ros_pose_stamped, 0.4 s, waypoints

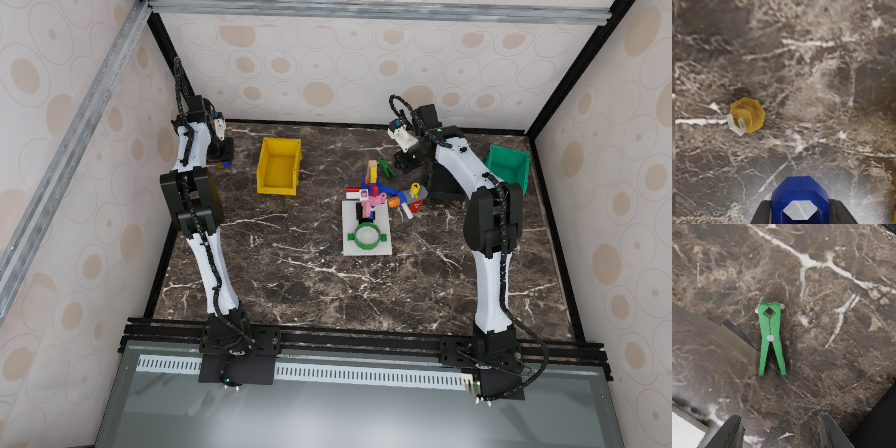R 523 -111 99, 38 27 -89, 60 -80 2, 44. L 522 428 84, 31 0 -95, 8 -100 3, 32. Camera -156 48 978, 46 3 -89, 5 -100 0
right_pose: {position: {x: 0.5228, y: -0.1109, z: 0.0990}, orientation: {x: -0.921, y: -0.309, z: -0.229, w: 0.068}}
right_gripper: {position: 0.0440}
left_pose: {position: {x: 0.5218, y: 0.4284, z: 0.0836}, orientation: {x: 0.986, y: 0.043, z: 0.159, w: 0.009}}
left_gripper: {position: 0.0319}

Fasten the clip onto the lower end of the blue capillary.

right_pose: {position: {x: 0.5228, y: -0.1037, z: 0.0769}, orientation: {x: -0.919, y: -0.316, z: -0.226, w: 0.073}}
right_gripper: {position: 0.0436}
left_pose: {position: {x: 0.5338, y: 0.4558, z: 0.0938}, orientation: {x: 0.977, y: 0.098, z: 0.188, w: -0.019}}
left_gripper: {position: 0.0000}
